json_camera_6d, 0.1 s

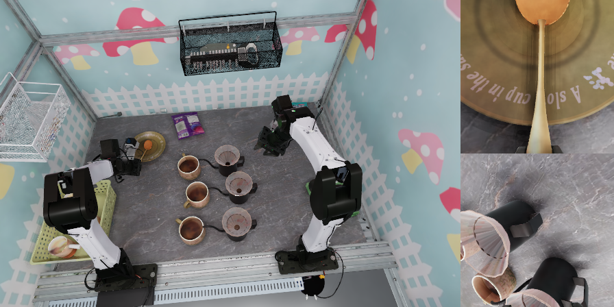R 113 -13 907, -40 37 84, 85 48 20, 39. L -395 53 1058, 14 1 99, 99 10 -14, 16. Camera 933, -2 -55 -84
{"right": {"position": [0.113, -0.013, 0.907], "rotation": [0.326, -0.796, 0.510, 0.855, 0.479, 0.201], "gripper": 0.039}, "left": {"position": [-0.395, 0.053, 1.058], "rotation": [0.104, -0.995, 0.000, 0.985, 0.103, -0.138], "gripper": 0.016}}

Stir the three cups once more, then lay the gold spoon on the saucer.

{"right": {"position": [0.113, -0.013, 0.906], "rotation": [0.326, -0.796, 0.510, 0.854, 0.479, 0.202], "gripper": 0.040}, "left": {"position": [-0.398, 0.049, 1.066], "rotation": [0.114, -0.993, -0.028, 0.984, 0.117, -0.132], "gripper": 0.000}}
